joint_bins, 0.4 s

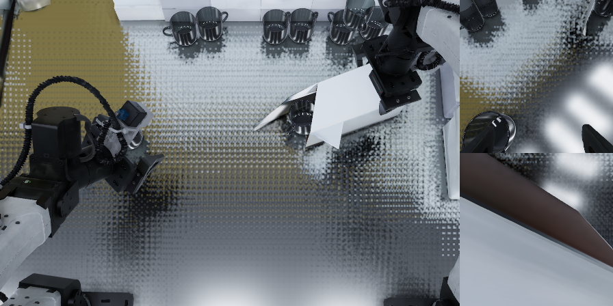R joints 12 124 100 -68 -5 81, 399 -213 63, -4 8 -100, -94 -35 1, 86. L joints -7 67 25 -5 26 28, 280 202 86, 56 -51 -66, -70 -72 -4, 78. Camera -9 16 852, 34 4 -94, 2 -100 -4

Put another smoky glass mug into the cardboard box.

128 128 128 128 128 128 220 174 103 115 112 146 143 213
